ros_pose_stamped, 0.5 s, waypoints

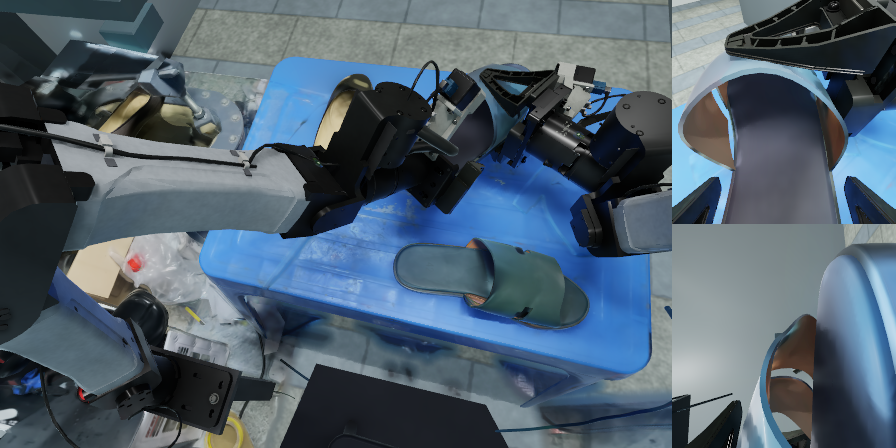R 450 -43 263, 55 84 -2, -3 -1 -100, 68. L 376 -14 241, 67 -52 -54, -61 -79 0, 91. Camera 59 -2 708, 35 22 -91, 25 -96 -13
right_pose: {position: {x: 0.4502, y: -0.0433, z: 0.2628}, orientation: {x: -0.684, y: 0.209, z: -0.194, w: 0.671}}
right_gripper: {position: 0.0678}
left_pose: {position: {x: 0.3761, y: -0.0137, z: 0.2414}, orientation: {x: 0.829, y: -0.283, z: 0.455, w: 0.158}}
left_gripper: {position: 0.0914}

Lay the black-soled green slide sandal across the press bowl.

right_pose: {position: {x: 0.4501, y: -0.0433, z: 0.2627}, orientation: {x: -0.685, y: 0.210, z: -0.194, w: 0.671}}
right_gripper: {position: 0.0277}
left_pose: {position: {x: 0.3728, y: -0.0116, z: 0.2361}, orientation: {x: 0.834, y: -0.277, z: 0.453, w: 0.152}}
left_gripper: {position: 0.0918}
